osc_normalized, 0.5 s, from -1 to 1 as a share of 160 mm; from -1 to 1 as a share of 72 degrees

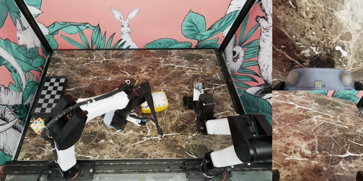R 360 -305 67, 90 -13 -42, -4 -98 22, 96. L 227 96 60, 6 26 -96, -96 29 2, 90. Camera -83 20 836, 52 -1 -85, -1 -100 0

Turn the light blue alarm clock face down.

[0.000, 0.000, 0.000, 0.000, 0.000, 0.000, -1.00, 0.014, -0.060, -0.071, 0.002, 0.013, 0.001, -0.46]
